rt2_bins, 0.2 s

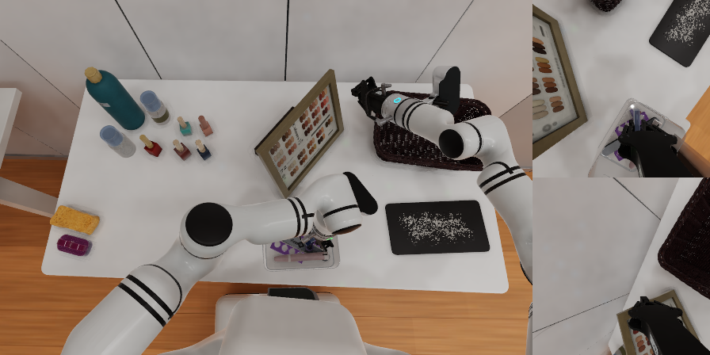R 588 -182 170, 68 36 -64, -57 -30 -77, 0. L 252 -92 36, -1 0 -100, -82 -58 1, 23. Camera 145 4 850, 31 4 -95, 3 -100 -3

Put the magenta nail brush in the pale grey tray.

0 128 128 128 128 128 128 255 129 128 144 128 128 128 145
